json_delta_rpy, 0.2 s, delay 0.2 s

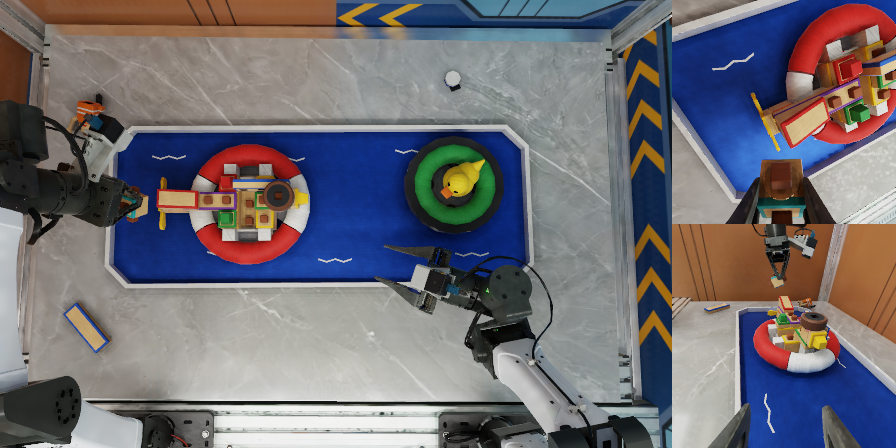R 308 -97 133, 31 94 -11, 95 -30 9, 49. L 407 312 160, 9 -30 -95, -34 -91 25, 31. Camera 301 -10 860, 10 -1 -100, 1 -100 1

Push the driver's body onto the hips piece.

{"right": {"rotation": {"roll": 0.0, "pitch": 0.2, "yaw": 0.1}, "grip": 0.52}, "left": {"position": {"x": 1.2, "y": -48.3, "z": 8.2}, "rotation": {"roll": -3.9, "pitch": -5.4, "yaw": -9.9}, "grip": 0.00}}
